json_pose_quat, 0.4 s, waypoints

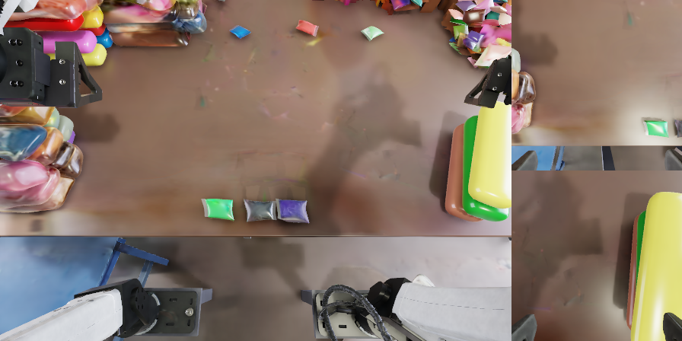R 326 -411 235, 45 -14 -88, -31 -95 -1, 94. L 275 260 315, 45 0 -89, 0 -100 0, 94. Camera 55 -1 549, 42 1 -91, 1 -100 0
{"right": {"position": [0.326, -0.411, 0.235], "rotation": [0.033, 0.958, -0.156, 0.238], "gripper": 0.094}, "left": {"position": [0.275, 0.260, 0.315], "rotation": [0.002, -0.973, -0.001, -0.229], "gripper": 0.094}}

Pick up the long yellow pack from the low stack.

{"right": {"position": [0.326, -0.521, 0.184], "rotation": [0.067, 0.930, -0.223, 0.284]}}
